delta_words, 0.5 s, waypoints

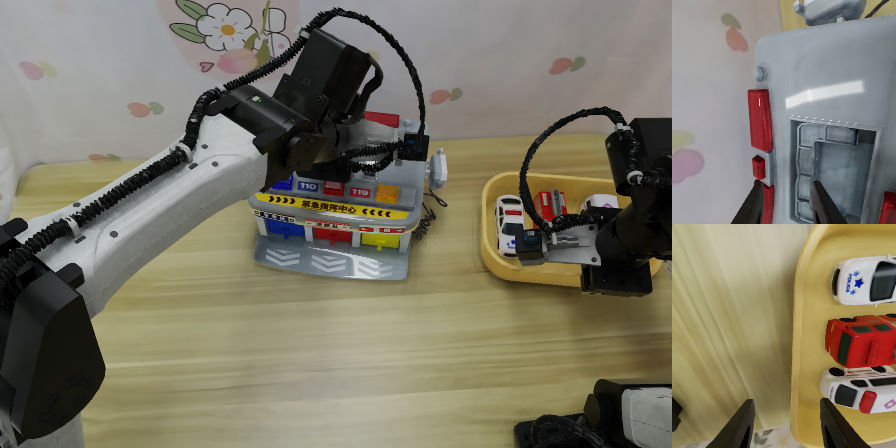R 325 658 290, 2 99 10, 10 -10 99, 47. L 14 569 442, 28 75 59, -11 64 -76, 33. Camera 752, 0 88 48, 100 0 0

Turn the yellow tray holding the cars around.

R down 44 away 8 tipaway 1 close 1 L down 4 near 2 ccw 1 close 1
